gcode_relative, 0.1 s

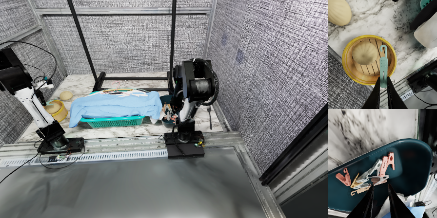R 164 -278 74, -2 14 -99, -93 35 7, 30. L 206 444 128, 13 -21 -97, -58 -81 10, 12. Camera -496 -160 669, 75 -6 -66, -8 -100 0

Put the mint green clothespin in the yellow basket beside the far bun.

T1 G91 G1 X-0.6 Y0.1 Z-2.4 A0.0 B-0.2 C-0.1 S31.3
T2 G91 G1 X0.3 Y0.1 Z0.3 A0.0 B0.0 C0.0 S0.0
